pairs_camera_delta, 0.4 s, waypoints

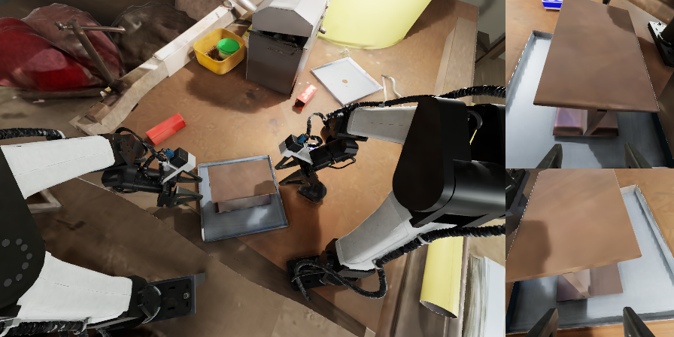R 80 17 529, -85 39 34, -12 -79 60, 51. L -146 52 495, 84 21 50, 18 76 -63, 52. Camera 552, 7 -44 -90

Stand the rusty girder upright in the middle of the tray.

R: position x=+6 y=-7 z=-36 rotation rx=-1.0 ry=-0.8 rz=-1.2 grip=+1 | L: position x=-3 y=-10 z=-30 rotation rx=+0.5 ry=+0.3 rz=+1.2 grip=-1
